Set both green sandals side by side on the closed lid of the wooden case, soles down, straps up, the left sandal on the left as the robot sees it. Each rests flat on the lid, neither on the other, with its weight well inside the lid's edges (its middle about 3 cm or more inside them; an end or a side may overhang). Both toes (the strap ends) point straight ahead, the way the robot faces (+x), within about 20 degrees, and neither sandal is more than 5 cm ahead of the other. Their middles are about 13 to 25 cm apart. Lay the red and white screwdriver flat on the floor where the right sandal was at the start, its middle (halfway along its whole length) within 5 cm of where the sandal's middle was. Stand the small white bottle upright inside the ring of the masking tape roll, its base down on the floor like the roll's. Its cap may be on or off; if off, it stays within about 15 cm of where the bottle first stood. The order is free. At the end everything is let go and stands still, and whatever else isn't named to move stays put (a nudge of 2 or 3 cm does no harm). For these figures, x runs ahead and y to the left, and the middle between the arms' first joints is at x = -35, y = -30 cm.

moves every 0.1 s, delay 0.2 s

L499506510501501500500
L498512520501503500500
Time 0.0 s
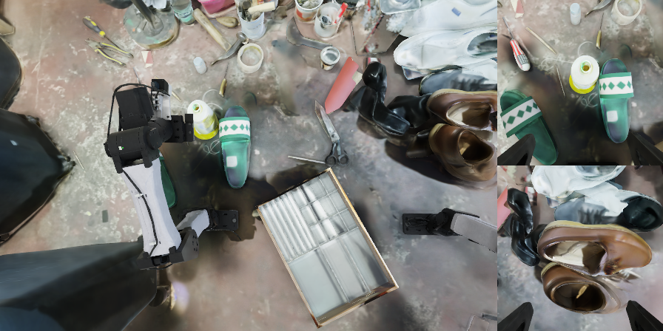C581 R643674305502588547600498500092 L431677307501591542600500498092

L497519532502505500500
L496522540503506500500
L498519538504507499500
L499516540506508499500
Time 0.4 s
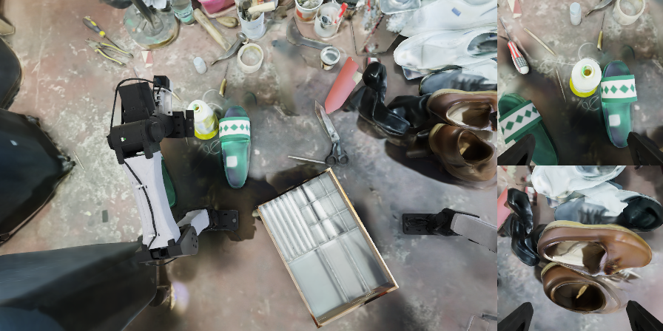C581 R643674305502588547600498500092 L431682312501591541600501496092

L499516542507508498500
L499519545507508498500
L499515535506507498500
L499515535506507498500
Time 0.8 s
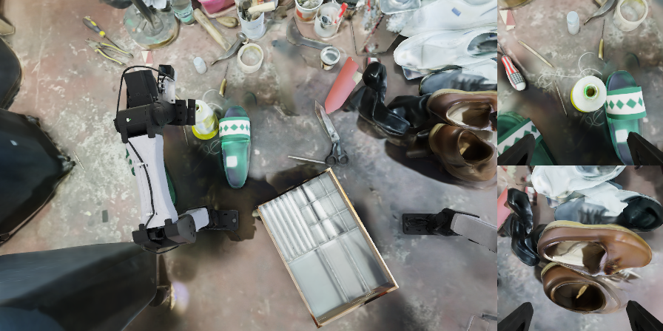C581 R643674305502588547600498500092 L430689323503591542600501491092

L499514537506507498500
L498519543506508498500
L499515535505507498500
L499513535506507498500
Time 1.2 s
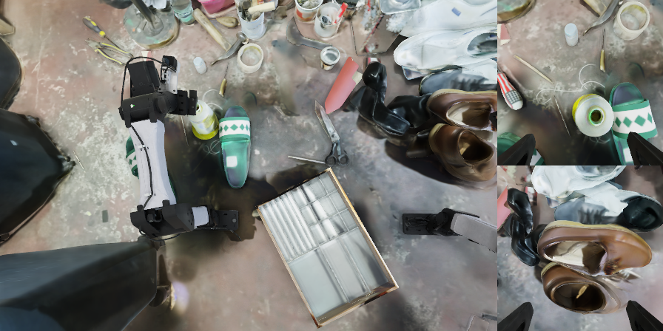C581 R643674305502588547600498500092 L429696333506590544599500486092

L499511537507507499500
L498515543507508498500
L498510537506507498500
L498508538508507498500
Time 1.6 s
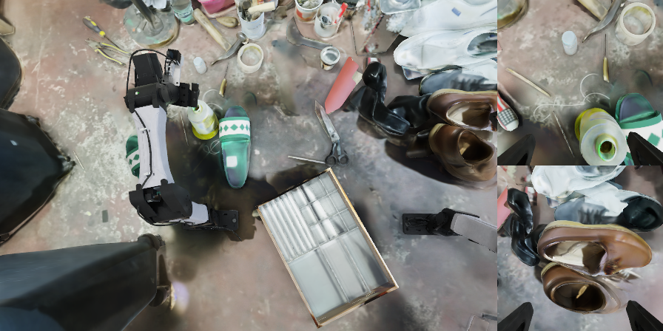C581 R643674305502588547600498500092 L428704342509589544598499481092

L498506540509507498500
L498510546509508498500
L499508538507507498500
L500511536507507498500
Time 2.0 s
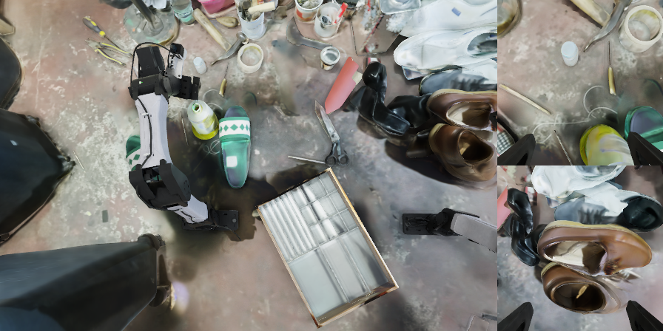C581 R643674305502588547600498500092 L427710350511589545597499477092

L500512536507507498500
L500514541508507498500
L500513534507506498500
L502512528506505498500
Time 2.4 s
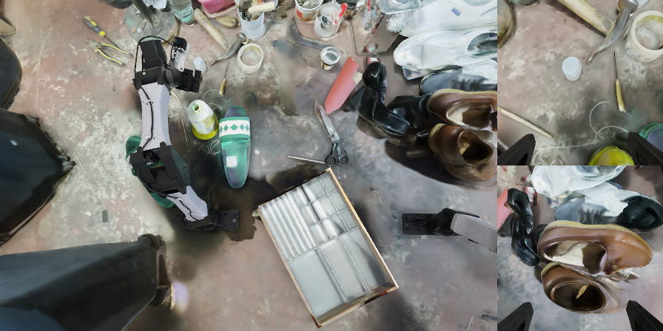C581 R643674305502588547600498500092 L427718361515587546596499472092

L503508524507505498500
L504506524507505499500
L504507522506504499500
L505506520505504498500
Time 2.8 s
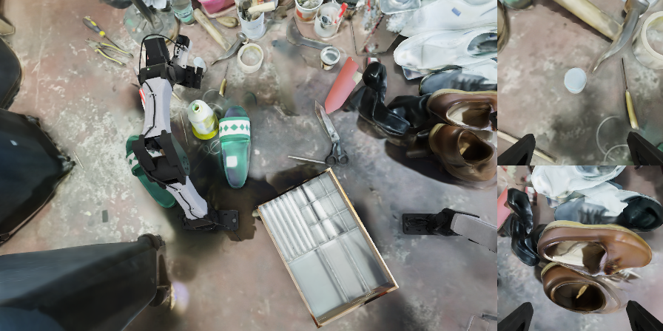C581 R643674305502588547600498500092 L426725367516586548595499470092

L504503518505504498500
L504501517505504498500
L505500516505504498500
L505501516505504498500
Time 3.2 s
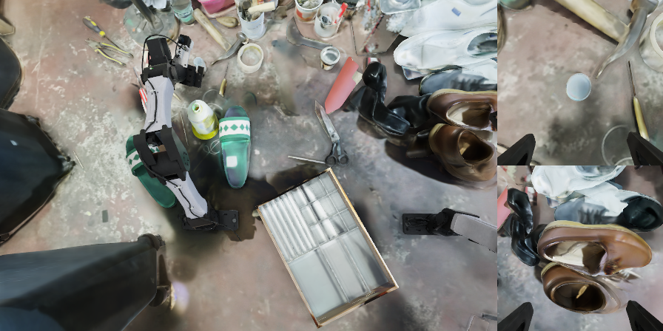C581 R643674305502588547600498500092 L426728369517586548595499469092

L505502515504504498500
L505501514504503498500
L505498512504503499500
L505496510504503499500
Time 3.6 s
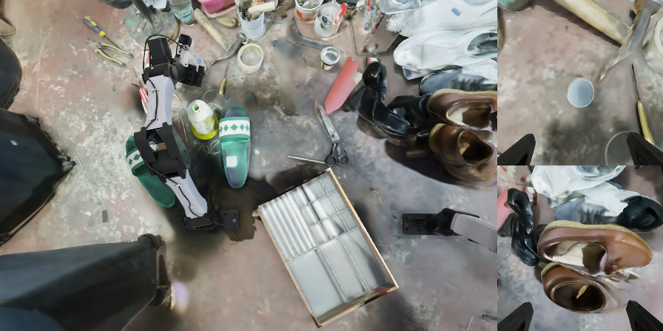C581 R643674305502588547600498500092 L426730371517585549595499469092

L505495510504503498500
L505496509503503498500
L505496508503503498500
L505497507503503499500
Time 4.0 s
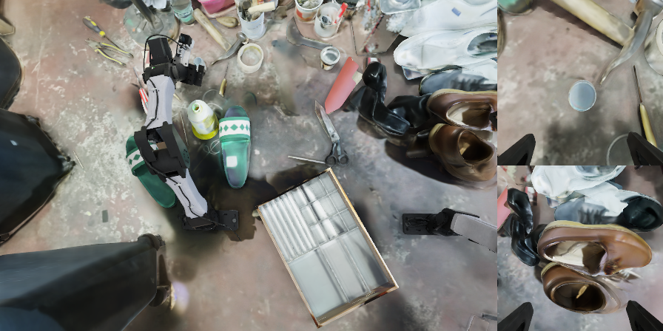C581 R643674305502588547600498500092 L426731372517585550595499469092

L504498504502502499500
L503499503
L503500502
L502500501
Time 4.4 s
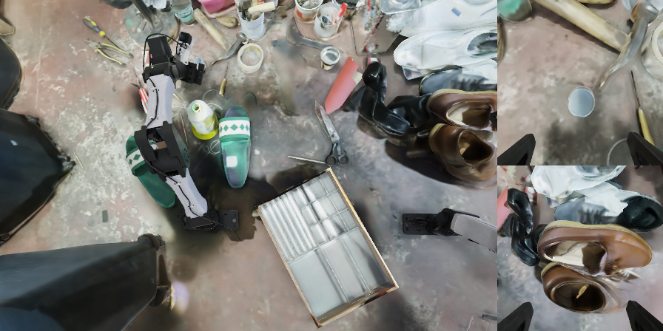C581 R643674305502588547600498500092 L427730374519584552594499467092

hold
hold
hold
hold
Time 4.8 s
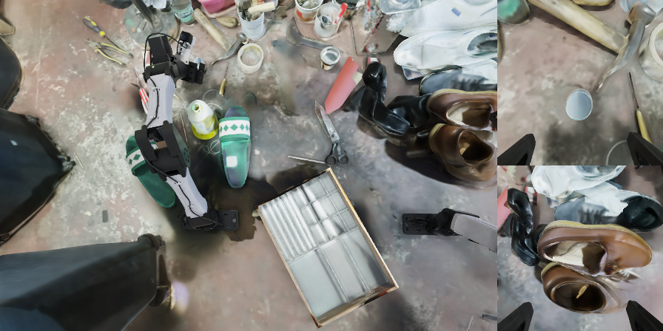C581 R643674305502588547600498500092 L427730374520583552594499466092

L499502501500500500472
L499505501500500500472
L499508502500500500485
L499510503
L499511502
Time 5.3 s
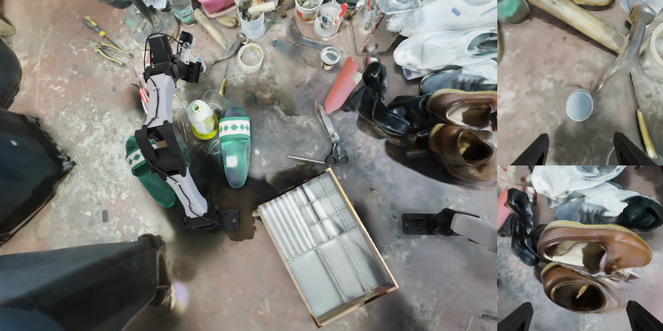C581 R643674305502588547600498500092 L427730374520583552594499466065

L500511502
L500510502
L501510503
L502511503
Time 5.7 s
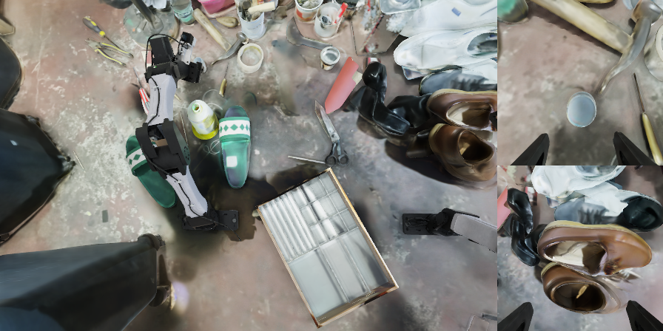C581 R643674305502588547600498500092 L427733376520583552594499466065

L503511504
L502510505
L501508505
L500505504
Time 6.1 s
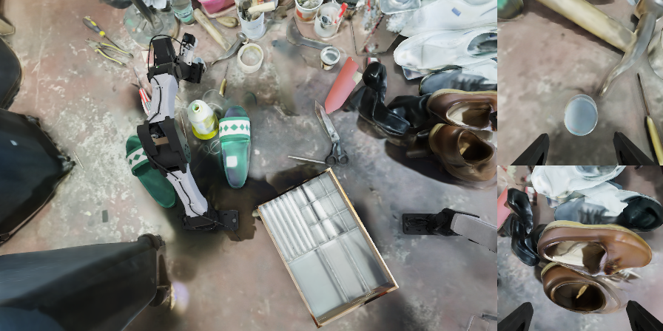C581 R643674305502588547600498500092 L428736377520583551594499466065

L500504504
L500505505
L501507506
L501509505
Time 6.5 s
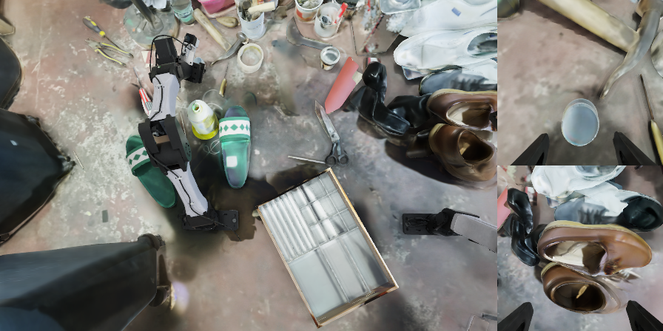C581 R643674305502588547600498500092 L428738378520583552594499465065

L501509505
L501508505
L499505505
L499506504
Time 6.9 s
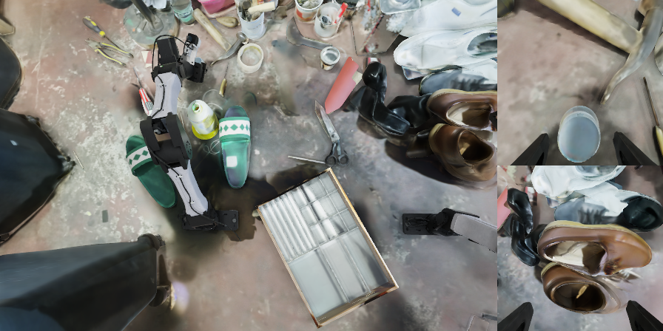C581 R643674305502588547600498500092 L429740379521583551593499465065

L499506505
L500508505
L500509505
L500510505
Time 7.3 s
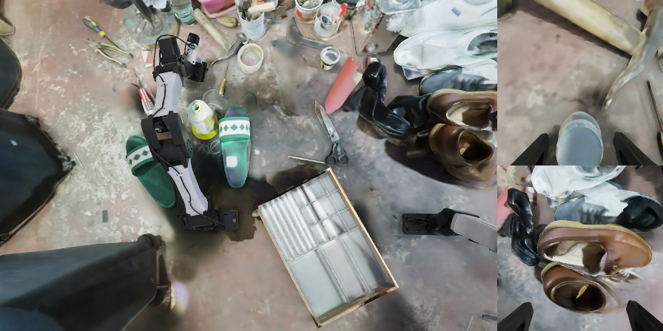C581 R643674305502588547600498500092 L429742380521583552593499464065

L499509505499497500500
L498506504499497500500
L498504502499497500500
L498502501499497500500
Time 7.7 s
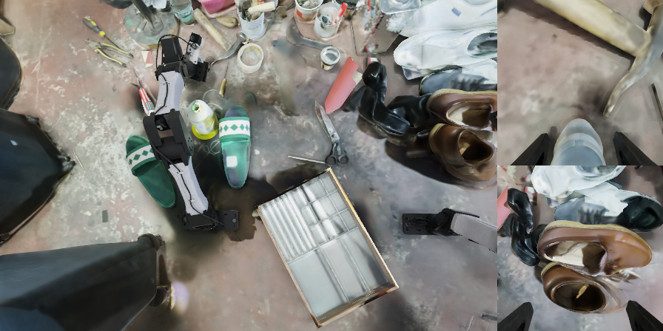C581 R643674305502588547600498500092 L430745382521583551593499463065

L498502500499497500500
L498502500499497500500
L498503500499497500500
L497503500499497501500
L497502500
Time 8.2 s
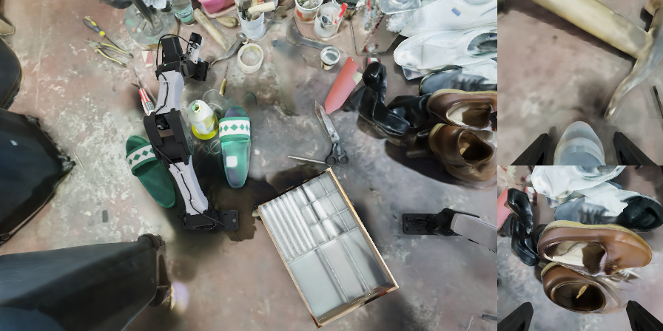C581 R643674305502588547600498500092 L430745383521583552593499463065

L497502499
L497501500
L498501500
hold
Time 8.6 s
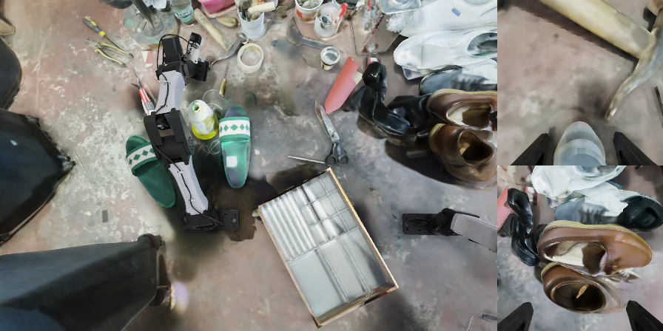C581 R643674305502588547600498500092 L430745383520583552594498465065

hold
hold
hold
L500500499500500500495
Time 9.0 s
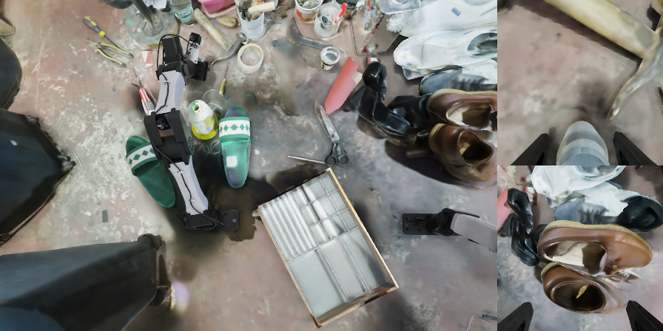C581 R643674305502588547600498500092 L430745383519583552594499466065

L500500499500500500495
L500500499500500500494
L500500499500500499494
L500501499500500499494
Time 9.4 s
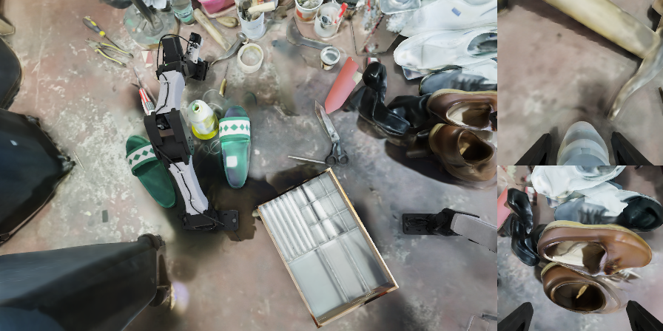C581 R643674305502588547600498500092 L430745383519583552594500466060

L500501499500500499494
L501501498499500499494
L501501498499500499494
L500501498499500499494
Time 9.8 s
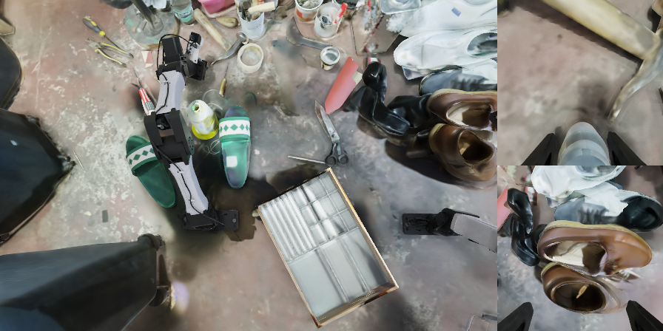C581 R643674305502588547600498500092 L430745383519583552594500466051

L500501498499500500494
L501501498499500500494
L501501498499500500494
L501501498499500500494
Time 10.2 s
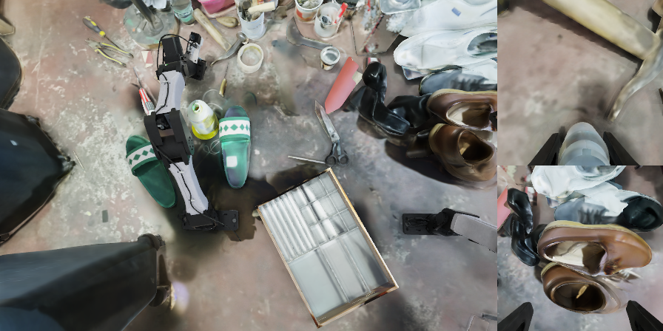C581 R643674305502588547600498500092 L430745383519583552594500466044

L500501498499500500494
L500501498499500500494
L501501498499500500494
L500501498499500500495
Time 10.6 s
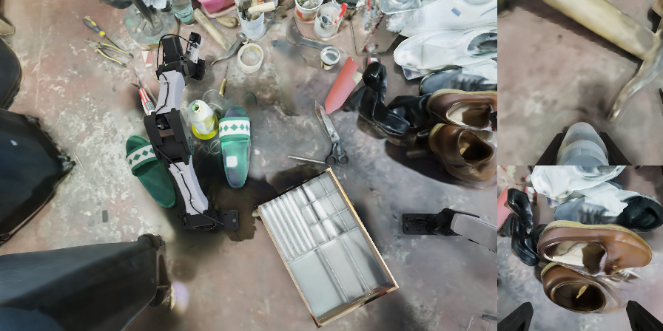C581 R643674305502588547600498500092 L430745383519583552594500466035

L500501498499500500495
L501491498499500500507
L501481498
L506465499
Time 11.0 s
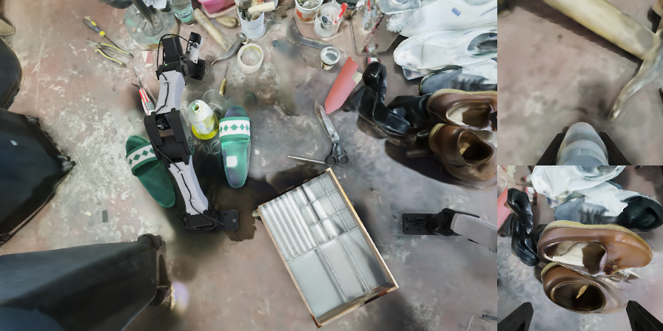C581 R643674305502588547600498500092 L430745383519583552594500466035

L510450500
L525440505502499500500
L537435508504497501500
L545444509504496501500
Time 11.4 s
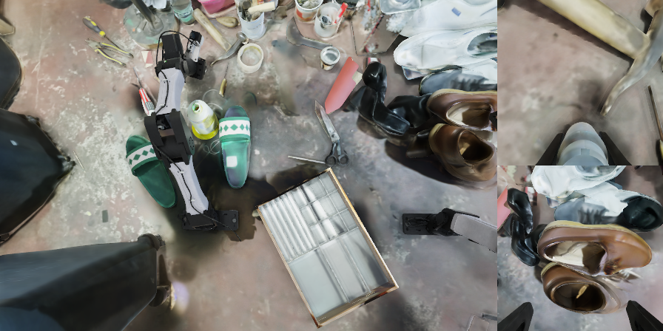C581 R643674305502588547600498500092 L432742382520585548594497466035

L545451509505495501500
L537458509505495501500
L532466510505493501500
L530470513506493502500
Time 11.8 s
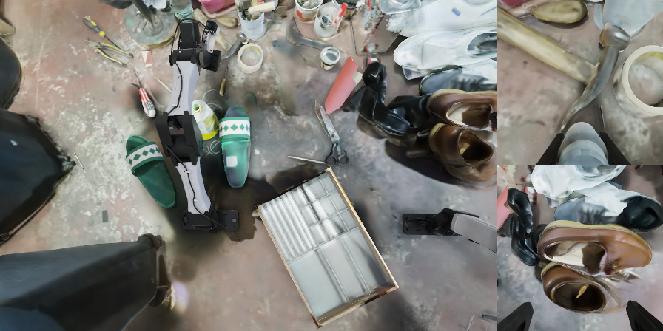C581 R643674305502588547600498500092 L446734384521586547594496466035

L530476513506493502500
L534485513505493502500
L533494513503493501500
L529500513502493501500
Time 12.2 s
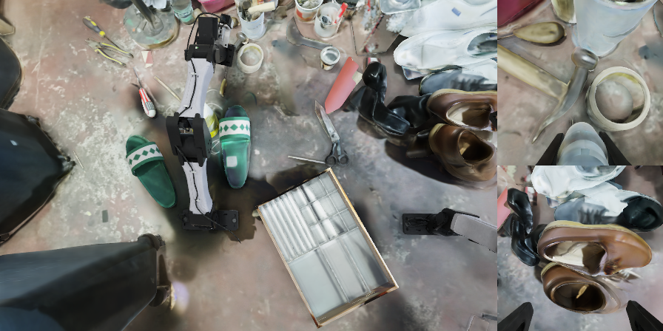C581 R643674305502588547600498500092 L461729386519585550595497469035

L518502510501494501500
L511504509501494502500
L507502509502495502500
L507501511503496502500
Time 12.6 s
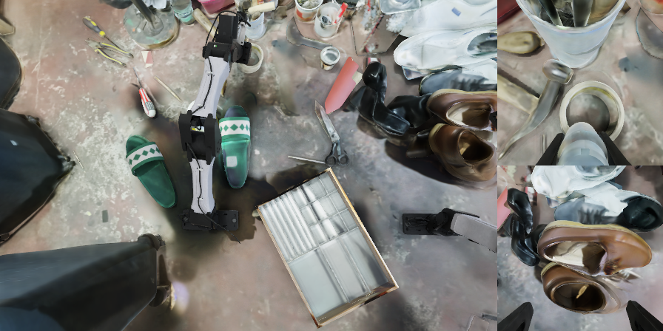C581 R643674305502588547600498500092 L471730387518584551596497471035

L509501509504497502500
L508499510504497501500
L507497510504497501500
L506498511504497501500
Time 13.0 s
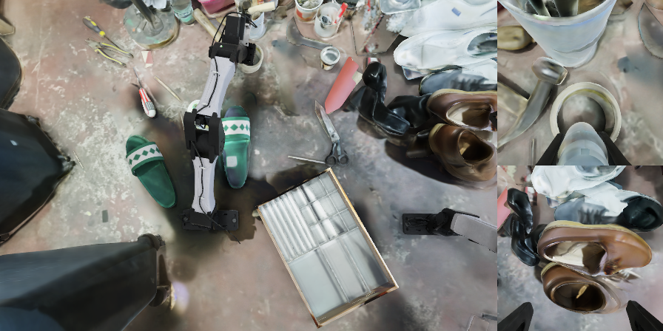C581 R643674305502588547600498500092 L474733388516585550596498473035

L505498512505497501500
L506496512505497501500
L505494512506498501500
L502493513506498501500
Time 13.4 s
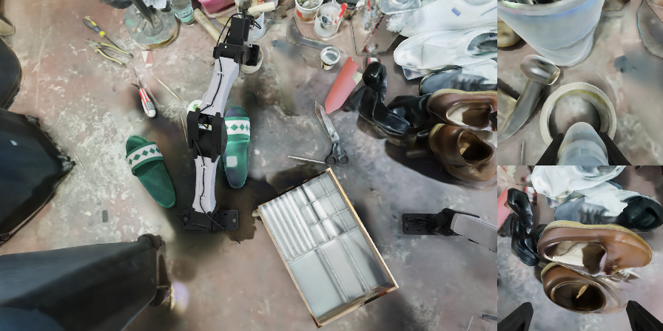C581 R643674305502588547600498500092 L477736387515586549597497475035

L500491513506498501500
L499491513506498501500
L499490513506498501500
L499490513506499501500
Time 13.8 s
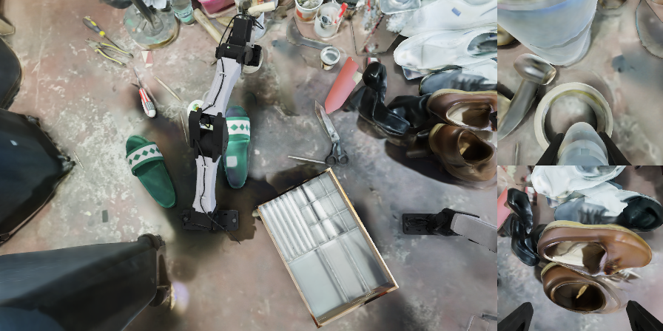C581 R643674305502588547600498500092 L478736387515586548597497475035

L500490511506499501500
L500493508504499500500
L500496505
L501497503
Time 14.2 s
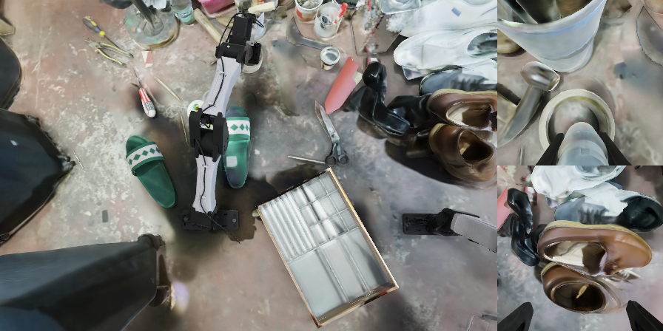C581 R643674305502588547600498500092 L478735389513585552597499476035

hold
hold
hold
hold
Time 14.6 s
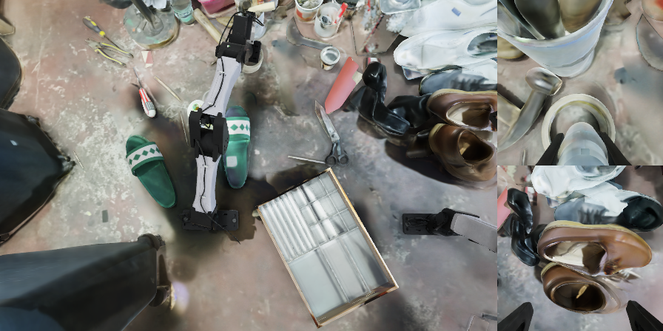C581 R643674305502588547600498500092 L478734391513584553597500477035

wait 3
L500503499
L500506499
L499509498
L498513497
L498516495
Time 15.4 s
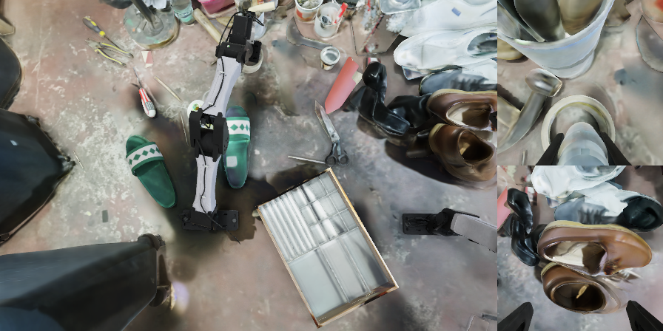C581 R643674305502588547600498500092 L478734391513583554597499477035

L498512495
L498510496
L498511496
L498513496
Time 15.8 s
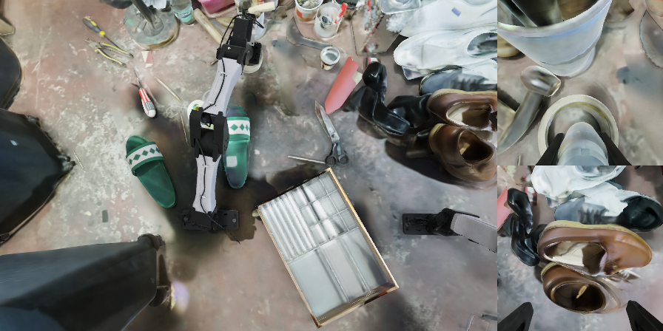C581 R643674305502588547600498500092 L478737391513583554597499477035

L498513496
L498513496
L498512496
L498513495
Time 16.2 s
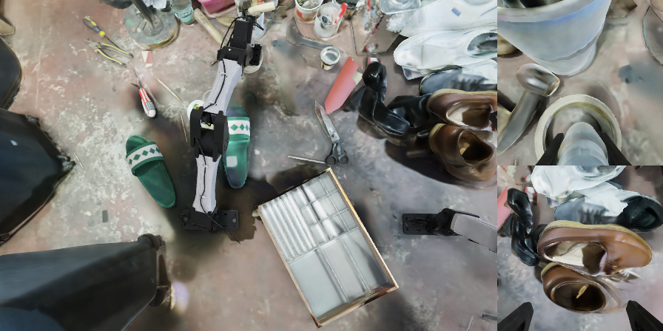C581 R643674305502588547600498500092 L478739391513583554597499477035

L498513496
L498515495
L498516495
L498518495
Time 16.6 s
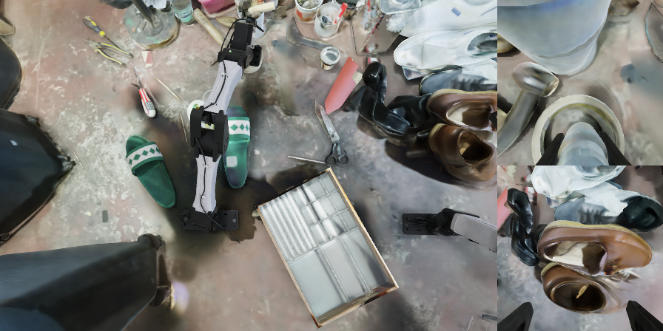C581 R643674305502588547600498500092 L478741391514583555597499477035

L498516495
L498515495
L498513494
L498513494
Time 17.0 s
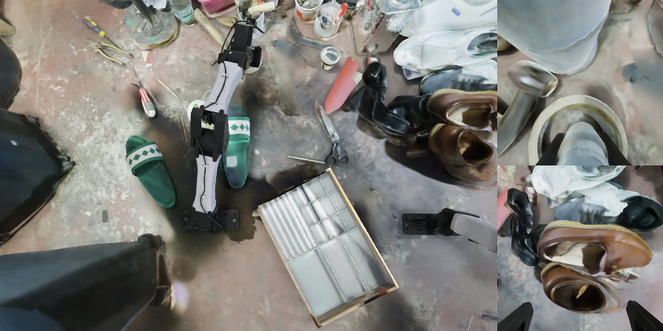C581 R643674305502588547600498500092 L478742391514582555597499477035

L498512494
L498512493497501501500
L498510494
L498507496
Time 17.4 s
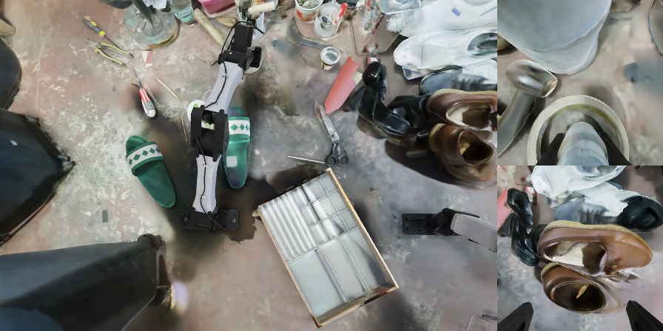C581 R643674305502588547600498500092 L478743391514582555597499477035

L499502499
L500500500500500500500
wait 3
L500500500500500500515
L500499500500500500515
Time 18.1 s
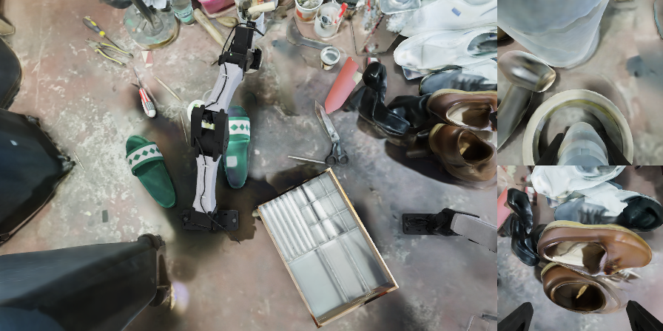C581 R643674305502588547600498500092 L478745390513583554597499477035

L499493497500500500510
L499488495
L497474490
L496459485
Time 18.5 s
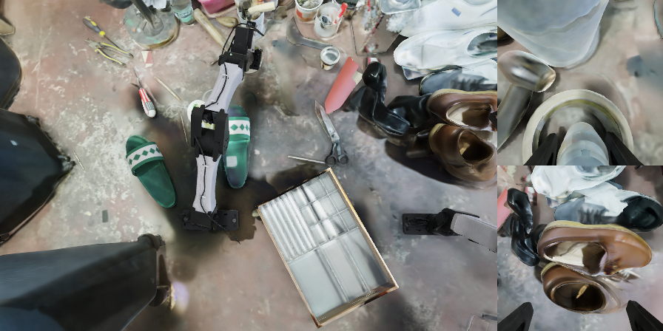C581 R643674305502588547600498500092 L478746390513583553597499477049

L494444471498505501500
L492431460496511501500
L494437468498510501500
L495446465496515501500
